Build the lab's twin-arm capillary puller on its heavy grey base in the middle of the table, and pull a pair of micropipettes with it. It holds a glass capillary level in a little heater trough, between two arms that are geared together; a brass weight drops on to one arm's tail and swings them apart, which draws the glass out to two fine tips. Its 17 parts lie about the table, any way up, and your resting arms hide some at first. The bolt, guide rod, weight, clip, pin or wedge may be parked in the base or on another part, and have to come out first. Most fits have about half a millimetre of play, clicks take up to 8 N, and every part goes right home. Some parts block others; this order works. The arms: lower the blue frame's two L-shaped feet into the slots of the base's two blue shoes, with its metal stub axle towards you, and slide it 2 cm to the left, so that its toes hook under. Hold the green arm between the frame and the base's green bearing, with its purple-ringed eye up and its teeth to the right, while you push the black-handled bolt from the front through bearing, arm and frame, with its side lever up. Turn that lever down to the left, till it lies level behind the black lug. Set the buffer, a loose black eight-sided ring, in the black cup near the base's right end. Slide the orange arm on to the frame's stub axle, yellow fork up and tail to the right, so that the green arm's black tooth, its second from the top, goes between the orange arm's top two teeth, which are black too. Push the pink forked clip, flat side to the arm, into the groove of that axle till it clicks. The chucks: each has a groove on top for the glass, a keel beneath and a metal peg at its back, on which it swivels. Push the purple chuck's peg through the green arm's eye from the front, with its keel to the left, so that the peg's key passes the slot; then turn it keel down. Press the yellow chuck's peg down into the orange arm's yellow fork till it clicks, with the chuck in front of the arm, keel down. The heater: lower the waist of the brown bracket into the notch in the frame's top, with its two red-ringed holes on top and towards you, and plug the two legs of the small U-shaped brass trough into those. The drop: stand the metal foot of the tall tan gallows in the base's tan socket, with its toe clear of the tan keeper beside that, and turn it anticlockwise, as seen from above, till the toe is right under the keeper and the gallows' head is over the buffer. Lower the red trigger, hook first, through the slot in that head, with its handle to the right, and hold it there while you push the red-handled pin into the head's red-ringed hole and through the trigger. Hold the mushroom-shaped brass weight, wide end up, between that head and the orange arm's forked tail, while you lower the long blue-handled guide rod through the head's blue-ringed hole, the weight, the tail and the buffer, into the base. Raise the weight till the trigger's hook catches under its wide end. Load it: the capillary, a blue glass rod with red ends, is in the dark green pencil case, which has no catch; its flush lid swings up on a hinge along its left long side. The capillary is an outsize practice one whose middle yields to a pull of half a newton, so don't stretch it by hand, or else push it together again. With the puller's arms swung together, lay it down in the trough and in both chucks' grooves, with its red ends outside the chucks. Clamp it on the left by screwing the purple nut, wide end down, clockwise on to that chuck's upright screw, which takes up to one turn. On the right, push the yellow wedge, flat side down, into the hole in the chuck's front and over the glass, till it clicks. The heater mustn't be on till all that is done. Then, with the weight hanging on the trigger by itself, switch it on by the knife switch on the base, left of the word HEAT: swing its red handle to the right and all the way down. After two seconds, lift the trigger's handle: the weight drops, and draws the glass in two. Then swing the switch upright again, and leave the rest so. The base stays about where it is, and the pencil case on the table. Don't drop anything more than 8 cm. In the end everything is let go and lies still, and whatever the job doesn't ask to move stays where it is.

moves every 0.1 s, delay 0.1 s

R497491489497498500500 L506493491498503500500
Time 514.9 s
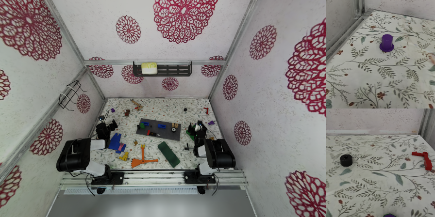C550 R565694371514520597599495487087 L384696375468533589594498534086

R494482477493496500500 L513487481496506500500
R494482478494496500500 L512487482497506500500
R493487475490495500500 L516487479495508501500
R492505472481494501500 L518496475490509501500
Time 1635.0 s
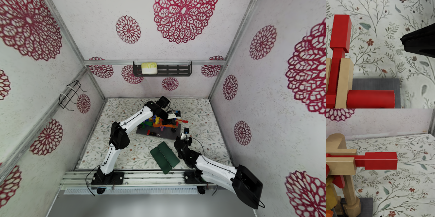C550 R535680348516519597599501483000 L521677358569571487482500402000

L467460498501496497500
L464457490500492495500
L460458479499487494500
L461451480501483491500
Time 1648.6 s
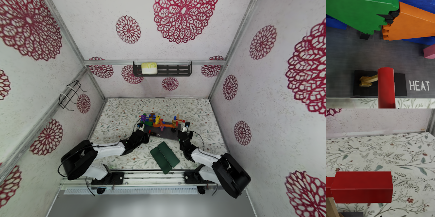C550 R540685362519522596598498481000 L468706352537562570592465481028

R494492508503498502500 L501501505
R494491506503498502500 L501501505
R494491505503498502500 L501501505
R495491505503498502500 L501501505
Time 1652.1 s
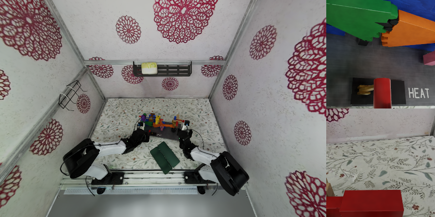C550 R539683364518520596598500482000 L469706354537561570592465482020

R499498500 L497503499500499501495
L496503499500499502495
L495504500500498502495
L495504500500498502495
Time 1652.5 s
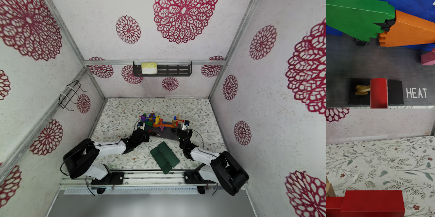C550 R539683364517520596598500482000 L469706354538561570592465481016

L495504500500498502495
L495504500500498502509
L495504499
L495504499
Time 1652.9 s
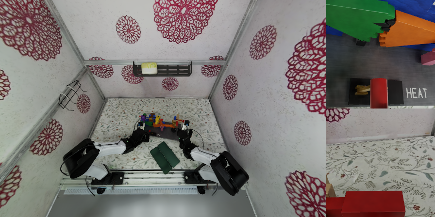C550 R539683364517520596598500482000 L469706354538561570592465481015

L495504500
L495503500
L495504499
L495503500
L495503500
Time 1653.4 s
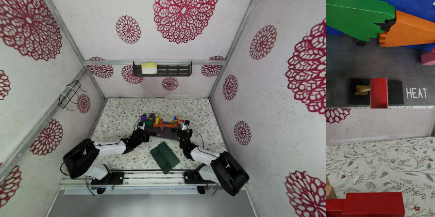C550 R539683364517520596598501482000 L469706354538561570592465482016

L495503500
L495503499
L495503500
L495503499
L496503499
L495503500
L495503500
L496503499
L496503499
L496503500
L495504499
L495503500
L495503500
L496503499
L495503499
L495503500
L495504500
L501501498500501500500
L507499496500503499500
L508500495501502502500
L510501495501502505500
L510502496501501508500
L510503495501502510500
L511504495501503511500
L511505495501503512500
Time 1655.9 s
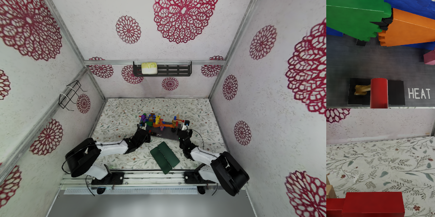C550 R539683364517520596598501482000 L471706353530563572595474482015

L511507494501503513500
L510507494501503514500
L509507494501502515500
L508507495501502516500
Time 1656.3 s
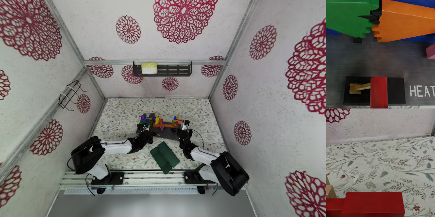C550 R539683364517520596598501482000 L473708353523565572597486482015

L507508495502502516500
L506508495502502516500
L506509495502502516500
L506511495501502516500
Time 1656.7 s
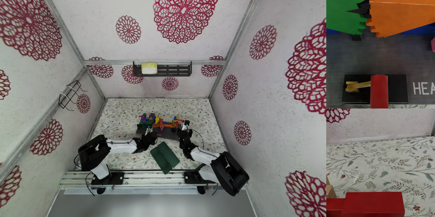C550 R539683364517520596598501482000 L475710352512566574598502482015

L505511495501502516500
L504511496501502515500
L503512496501501515500
L503513495500502515500
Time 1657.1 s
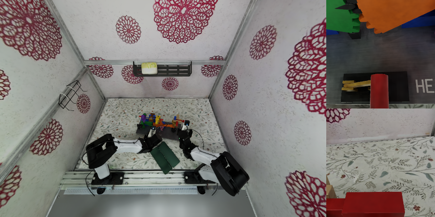C550 R539683364517520596598501482000 L476712352501565576597519482015

L503513495500502515500
L502513495500502514500
L501513495499502513500
L501514495499501512500
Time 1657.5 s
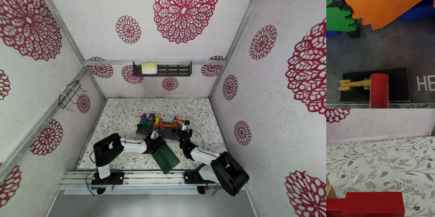C550 R539683364517520596598501482000 L476714352492562578592534483015

L500513496499501512500
L499514496498501512500
L497518494496502511500
L494521491494502511500
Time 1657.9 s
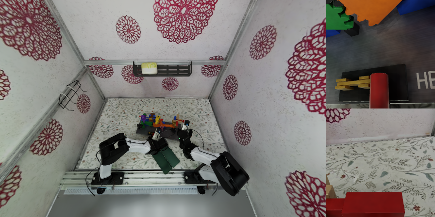C550 R539683364517520596598501482000 L476716352483558580587546484016

L493523490492502510500
L491527488490502510500
L492526488490502508500
L492525488490502506500
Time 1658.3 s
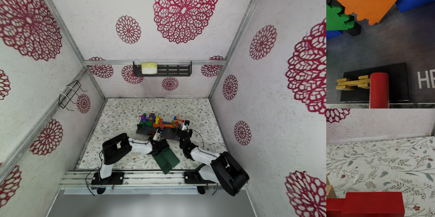C550 R539683364517520596598501482000 L476716352480556581585551485016

L492524489490502505500
L493523489490502504500
L496515492492502500500
L499507495494501495500
L501502497495501493500
L502498499497501491500
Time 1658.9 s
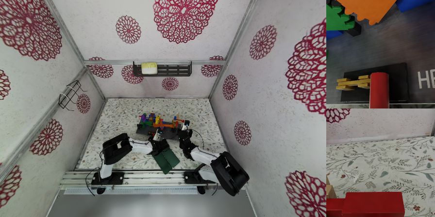C550 R539683364517520596598501482000 L476717352481556581585551485016

L502498499497501492500
L502499498497501494500
L501499498497501495500
L501499498497501495500
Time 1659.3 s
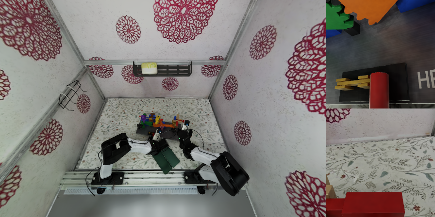C550 R539683364517520596598501482000 L476717352482557580586548485016

L501499498497501495500
L501499498497501496500
L501499498497501496500
L501499498497501496500
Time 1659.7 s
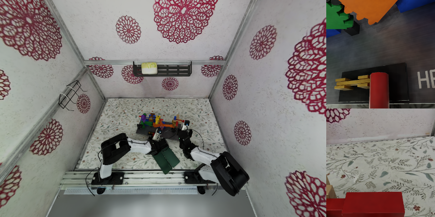C550 R539683364517520596598501482000 L476717352483557580587548485016

L501499498497501496500
L501499498497501496500
L501499498497501496500
L501499498497500496500
L501499498498500497500
L501499498
L501500498
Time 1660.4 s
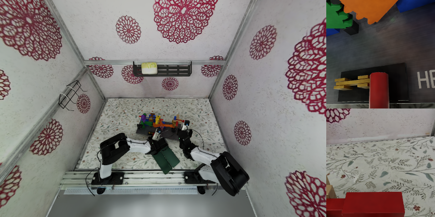C550 R539683364517520596598501482000 L476717352484559579588546484016

L501499498
L501500498
L501499498
L501499498
L501500498
L501499498
L501499498
L501499498
L501500498
L501499498
L502499498499500499514
L502500498499501499509
L502498499
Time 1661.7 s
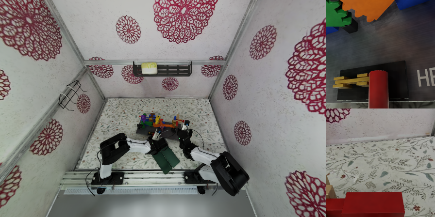C550 R539683364517520596598501482000 L476717351484560578587545483024

L502497500
L503494502502500498500
L503493503503499497500
L503492504503499496500
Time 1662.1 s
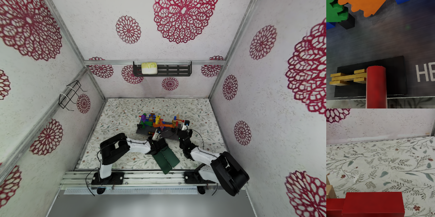C550 R539683364517520596598501482000 L476718351484561578587545482025

L504490505503499496500
R499496500 L504491504503500496500
R499491500 L505490503503500496500
R499486500 L506491503503500496500
R499486500 L506491502503500497500
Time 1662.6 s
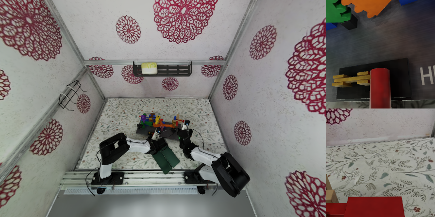C550 R539681364517520597598501482000 L475718351484561577588544483025

R500493500 L505491503503500497500
R500493500 L505491503503500497500
R499492500 L505492503503500497500
R499489500 L505491503503500497500
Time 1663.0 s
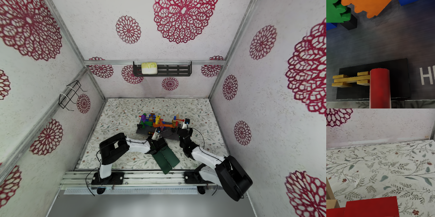C550 R539678364517520596598500482000 L475718351485562577588544483025

R498488500 L505491503504500497500
R498488500 L505491502503500497500
R499491499 L505491502503500497500
R499495499 L505491502503500498500
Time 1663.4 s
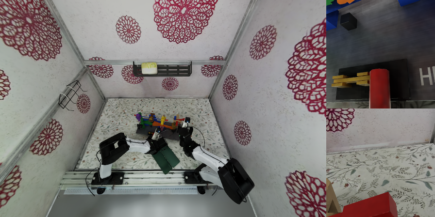C550 R538674365517519597598502482000 L475718351485561577588544483025

R500498499 L505491502503500498500
L505491502503500498500
L505492502503500498500
L505492502503500498500
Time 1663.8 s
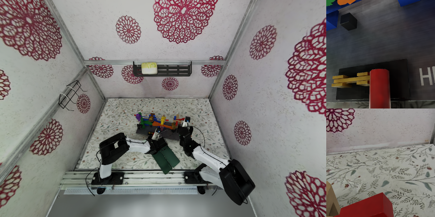C550 R538674364517520596598501482000 L475718351485561577588544483025

L505492502503500498500
L505492502503500498500
L505492502503500498500
L504492502503500498500
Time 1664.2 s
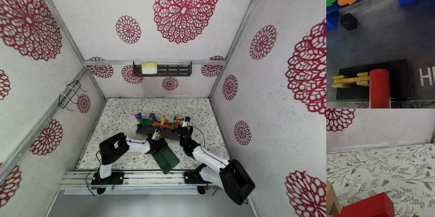C550 R538674364517520596598501483000 L476717351485561577588544483025

L504493502503500498500
L503495502503500499500
L502496502
L501497501
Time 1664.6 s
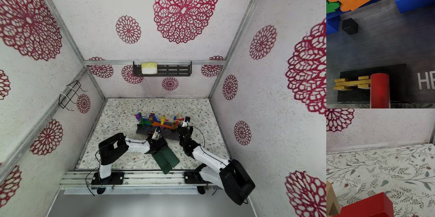C550 R538673364517520596598501482000 L476716352486561578589542483025

L501497501
L501497501
L501497501
L501498501
L501497501
L500497501
L500497501
L501498501
L501498501
L501497501
L500498501
L501497501
L501498501
L500498501
L500498502
L500498501
L501498501
L501498501501500500495
L500498501501500500495
L501498501501500500495
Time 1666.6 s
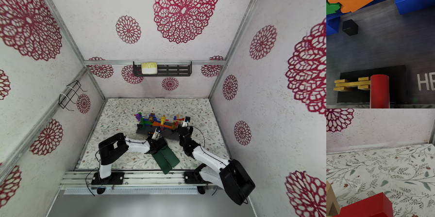C550 R538673364518520596598501482000 L476716352486561578589542483022

L501498500502500500495
L501498500501500500495
L501498500501500500495
L500498500501500501495
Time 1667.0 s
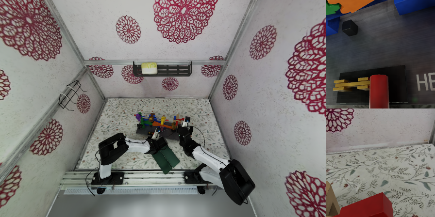C550 R538673364518520596598501482000 L477716352486561578589542483016

L500498500501500501495
L500498500501500501495
L500498500501500501508
hold
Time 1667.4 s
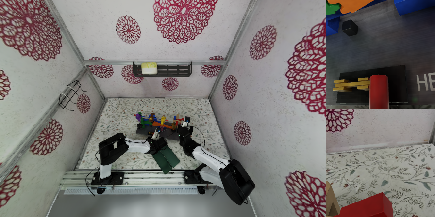C550 R538673364518520596598501482000 L477716352486561578589542483016

L500498501
L500498501
L500498501
L500498501
L499498501
L500498501
L500498501
L500498501
L499498501
L499498501
L499498501
L499498501
L499498501
L499498501
L499498501
L500498501
L500498501
L500496503502500500500
L501494504503499500500
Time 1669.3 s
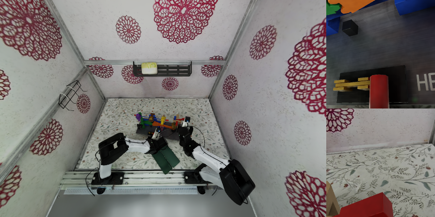C550 R538673364518520596598501482000 L477716352486561578589542483016

L501492505504499498500
L502489505504499496500
L501487505503499493500
L501485505503499490500
L500484505502499487500
L499486505501499485500
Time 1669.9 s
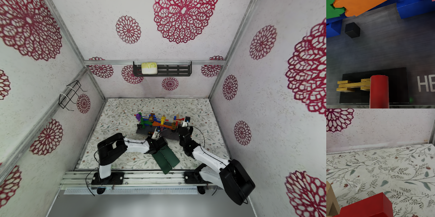C550 R538673364518520596598501482000 L476714352488560579591539484015

L499491505499500485500
L499495504498500485500
L498495504498500485500
L497495504498500485500
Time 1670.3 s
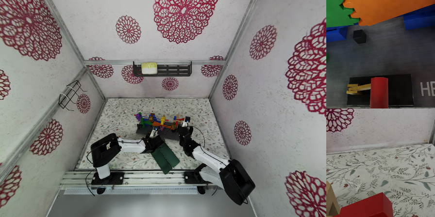C550 R538673364518520596598501482000 L476711352495562579594529484015

L496494504498499485500
L495494504499499486500
L494494504499499486500
L493494504499499487500
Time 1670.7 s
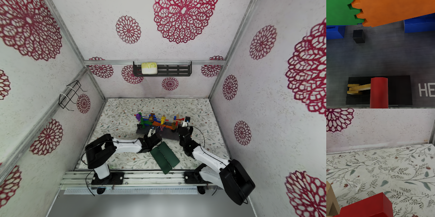C550 R538673364518520596598501482000 L475710353504564576597515483015

L492494504499499487500
L491495504499499487500
L491496504498499487500
L490496504498499488500
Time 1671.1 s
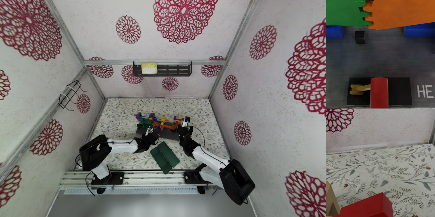C550 R538673364518520596598501482000 L474708353511565575598504483015

L489497504498498488500
L488498504499498488500
L489499503500498492500
L490499503500498495500
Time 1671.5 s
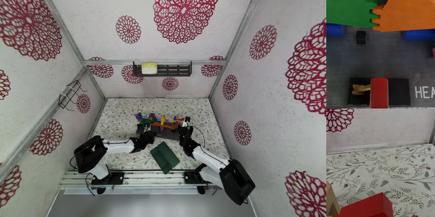C550 R538673364518520596598501482000 L473708353518565573598492483015

L492501503
L492501503
L492501503
L493501503
L493501503
L493501503
L493501503
L493501503
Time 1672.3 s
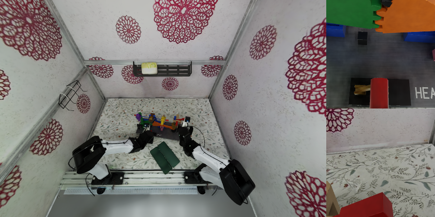C550 R538673364518520596598501482000 L472707353519565573598490483015

L493501503
L493501502
L494501502
R501507500 L493501502
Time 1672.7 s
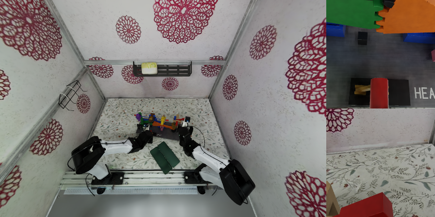C550 R538673364518520596598501482000 L472707353521565573598487483015

R502514500 L493500501501498502500
R502521500 L491500501500498499500
R504530499 L489500501499498496500
R503530495 L487501501498498493500
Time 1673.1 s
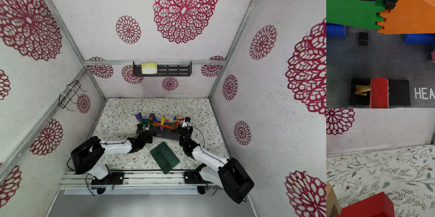C550 R538676365517519597598502482000 L471706353522564573597485484016

R501525491 L487503500497499491500
R499515481 L490505499496500490500
R498509473 L491507498495501489500
R501504466 L491508498495500490500
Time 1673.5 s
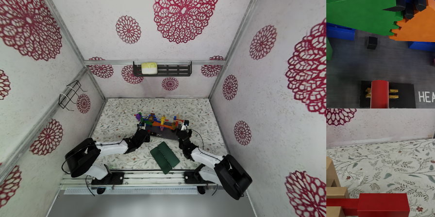C550 R535679361514519597599503485000 L468706354530562573595474484016

R505504464498503498500 L489509497495499490500
R510513474495505496500 L489509497496498494500
R512519477493506493500 L487511498496497497500
R511522478492506492500 L485512498495496500500
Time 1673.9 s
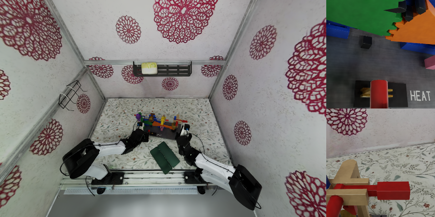C550 R533674353512515598599508487000 L468706354537560571592464482016

R509518479494504493500 L484513498495496501500
R511515486495505494500 L482514498495495501500
R513515493496505494500 L479516498495495501500
R511516496496505494500 L480516498495494502500
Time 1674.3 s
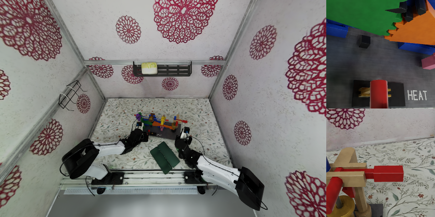C550 R533676348513517598599506486000 L468706354541559570590460482016

R509513497496503495500 L480516498495494504500
R508513497496503495500 L483514498496495506500
R507513498497503495500 L486513497497496506500
R507511498497502495500 L488511497497496506500
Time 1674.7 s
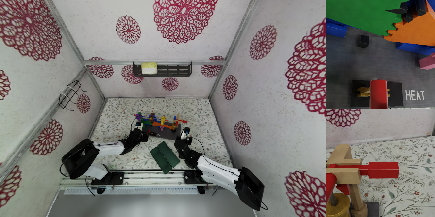C550 R534676348514518597599505485000 L468705354542558570589457482016

R507511498497502495500 L491510497497497506500
R506510498497502495500 L493508497498497506500
R506511498497502496500 L496507497498498507500
R506511498497502495500 L496507497498498507500
R506510498497502495500 L495507497498498506500
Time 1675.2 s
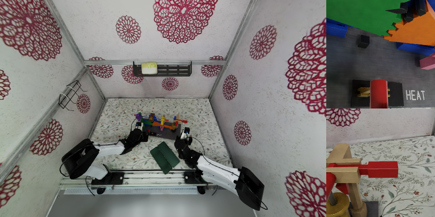C550 R534677348514518597599505485000 L468705354542558570589458482016

R506510498497502495500 L495507497498498505500
R506510498497502495500 L495507497498498505500
R506510498498502496500 L496507497498499505500
R506510498498502496500 L496507497498498505500
R506510498498502496500 L495507497498498505500
R506510498498502496500 L495507497498498505500
R506510498498502496500 L495507497498499505500
R505510498498502496500 L496507497498499505500
R505510498497502496500 L496507497498499505500
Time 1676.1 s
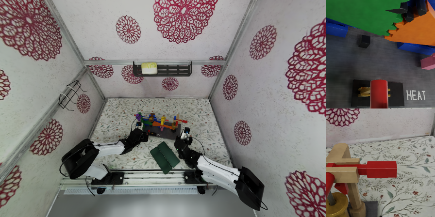C550 R535677348515518597599504484000 L468705354541559570589459482016

R505509498498501496500 L496507497498499505500
R504508498498501497500 L495507497498499505500
R504507499498501497500 L496507497498499505500
R503507499 L496507497498499505500
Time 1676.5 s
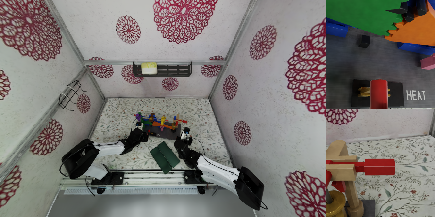C550 R535678348516519597599503483000 L468705354541559570589459482016

R503507499498501497500 L495507497498499505500
R504507499498501497500 L495507497498499505500
R503507499498501498500 L496507497498499505500
R503506499 L496507497498499505500
R503506499 L496507497498499505500
R503506499 L496507497498499505500
R503506499 L495507497498499505500
R503505499 L495507497498499505500
R503505499 L496507497498499505500
R503505499 L496507497498499505500
R503505499 L499506496499499506515
